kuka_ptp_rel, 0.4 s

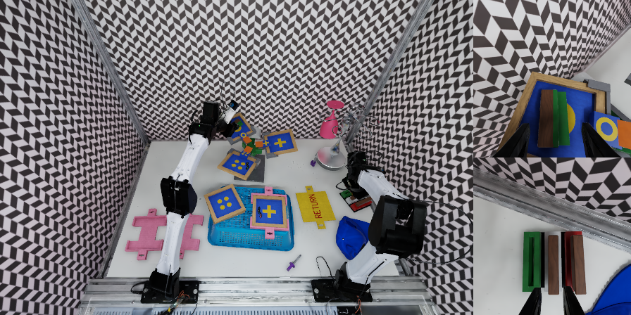R joints -13 99 70 -42 25 52, 354 -457 91, 18 -49 -86, -93 -36 2, 23. L joints -15 142 150 -39 17 24, 626 82 246, 71 -50 -50, -66 -72 -21, 54. Camera -107 58 905, 63 1 -78, -1 -100 -1

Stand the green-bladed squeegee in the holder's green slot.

L: PTP_REL {A1 -0.02, A2 -0.31, A3 -0.60, A4 0.35, A5 0.01, A6 -0.01}
L: GRIP(54.2)
